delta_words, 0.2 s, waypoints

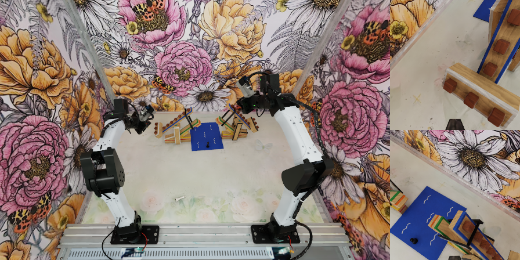R 211 529 611, -44 60 66, 80 -7 59, 0. L -242 679 611, 44 68 58, 63 23 -74, 0. Camera 866, 1 77 64, 100 -1 0

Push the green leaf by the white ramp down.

R left 40 away 10 tipaway 17 ccw 12 tipright 14 L up 2 near 4 tipnear 1
